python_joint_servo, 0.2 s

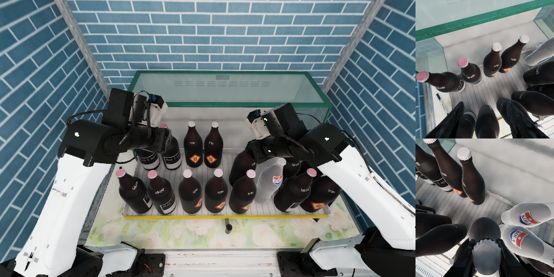R joints 38 84 100 -68 5 8, 293 -96 330, 54 30 -79, 47 -88 -1, 29. L joints -19 79 108 -75 0 0, 300 199 384, 66 -24 -72, -34 -94 0, 60. Camera -61 61 798, 65 -2 -76, -1 -100 1
right.servo_j([0.670, 1.473, 1.748, -1.188, 0.080, 0.137])
right.gripper.move(0.029)
left.servo_j([-0.337, 1.382, 1.889, -1.317, 0.007, 0.001])
left.gripper.move(0.060)

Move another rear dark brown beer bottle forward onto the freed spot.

right.servo_j([0.670, 1.483, 1.708, -1.063, 0.097, 0.135])
right.gripper.move(0.000)
